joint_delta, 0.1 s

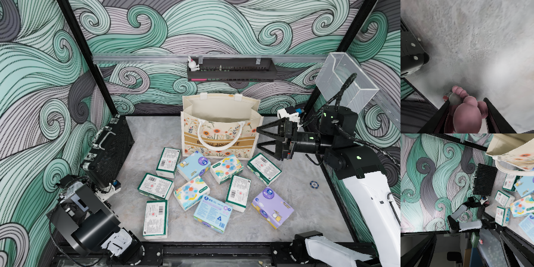R joints 11 64 79 -41 -60 57, 231 -113 430, 28 94 -21, 12 -25 -96, 93. L joints 51 84 40 -38 7 89, 172 476 30, 17 1 -98, -63 -77 -12, 47. Camera -125 66 880, 64 0 -77, 0 -100 0

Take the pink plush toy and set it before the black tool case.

R500500500500500500501 L500500489494504504540
